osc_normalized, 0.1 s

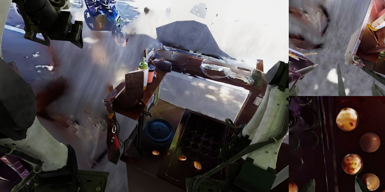R 223 -348 -189, 28 -15 -95, -45 -89 1, 50. L 282 268 304, 48 -2 -88, -4 -100 1, 92. Camera -177 16 548, 73 3 -69, 6 -100 3

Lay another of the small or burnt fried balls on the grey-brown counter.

[-0.007, -0.099, -0.033, 0.000, 0.015, -0.057, -0.09, 0.000, 0.000, 0.000, 0.000, 0.000, 0.000, -1.00]
